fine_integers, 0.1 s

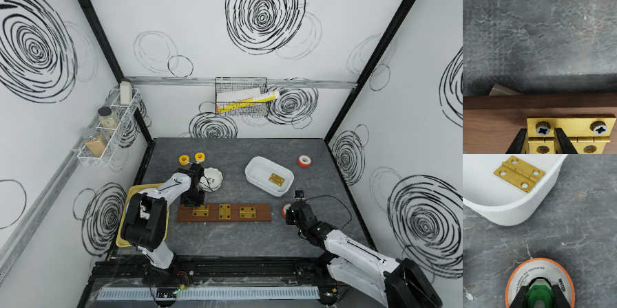R 251 -229 58, 73 0 -68, 0 -100 0, 21. L 268 228 51, -2 0 -100, 0 -100 0, 24. Camera -122 74 900, 64 -2 -77, 0 -100 2
25135,-22936,5830,-28795,95,-12511,2099,26809,22791,5091,-31397,1,256,2372

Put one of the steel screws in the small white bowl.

24984,-22958,5636,-28812,42,-12396,0,26849,22736,4259,-31413,8,226,1942
